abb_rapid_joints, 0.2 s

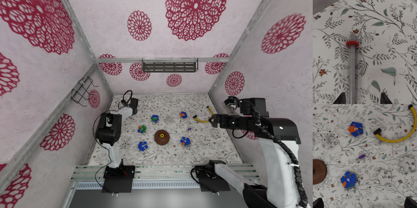R joints -3 62 91 -86 -8 3, 212 -289 327, 56 11 -82, -1 -99 -14, 94. L joints -9 115 73 -17 -35 -46, 470 327 69, 52 51 -69, 72 -69 3, 41. Camera -56 59 799, 64 0 -77, 0 -100 0
T_ROB_R: MoveAbsJ [-3.1,61.7,91.3,-85.7,-8.0,3.1], vmax, fine, tool0;
T_ROB_R: g_MoveTo 93.8;
T_ROB_L: MoveAbsJ [-9.3,114.6,72.6,-17.2,-35.2,-46.1], vmax, fine, tool0;
T_ROB_L: g_MoveTo 41.3;

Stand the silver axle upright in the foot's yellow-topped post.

T_ROB_L: MoveAbsJ [-7.9,116.5,71.0,-14.7,-37.6,-46.0], vmax, fine, tool0;
T_ROB_L: g_MoveTo 39.9;
